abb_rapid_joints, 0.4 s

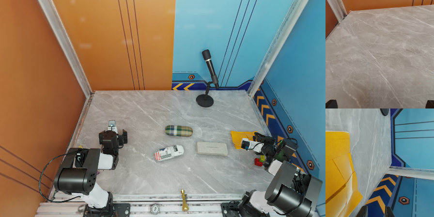R joints -39 77 21 28 -38 -101, 323 -428 105, 93 4 -37, 37 -9 93, 20. L joints -2 91 20 47 -13 3, 379 327 66, 90 20 -39, 15 -98 -14, 93. Camera -143 56 873, 65 0 -76, -1 -100 0
T_ROB_R: MoveAbsJ [-38.6,76.6,21.2,28.3,-38.2,-101.1], vmax, fine, tool0;
T_ROB_R: g_MoveTo 19.6;
T_ROB_L: MoveAbsJ [-2.5,91.5,20.3,47.1,-13.4,2.6], vmax, fine, tool0;
T_ROB_L: g_MoveTo 93.2;

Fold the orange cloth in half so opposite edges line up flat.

T_ROB_R: MoveAbsJ [-37.6,73.1,30.0,3.0,-32.4,-108.4], vmax, fine, tool0;
T_ROB_R: g_MoveTo 19.9;
